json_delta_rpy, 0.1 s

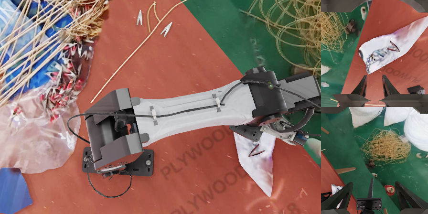R 276 -357 326, 51 -1 -86, -1 -100 0, 92. L 109 -32 76, -1 5 -100, -90 43 3, 35. Camera 2 -4 844, 17 23 -96, 5 -97 -23

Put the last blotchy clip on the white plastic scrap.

{"left": {"position": {"x": 3.6, "y": 18.9, "z": 18.3}, "rotation": {"roll": -0.8, "pitch": 0.2, "yaw": 7.1}, "grip": 0.44}}
